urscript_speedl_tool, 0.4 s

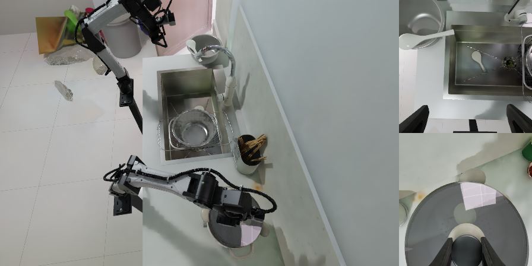R 137 774 110, 52 84 -15, -27 0 -96, 34. L -181 706 954, 48 87 7, 16 -1 -99, 94. Camera 1245, 0 87 49, 100 0 0

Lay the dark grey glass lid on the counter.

speedl(in_tool([-0.002, 0.001, -0.001, 0.00, -0.01, 0.00]), a=5) # right
rq_move(255) # right
speedl(in_tool([0.000, 0.000, 0.000, 0.00, 0.00, 0.00]), a=5) # left
rq_move(0) # left
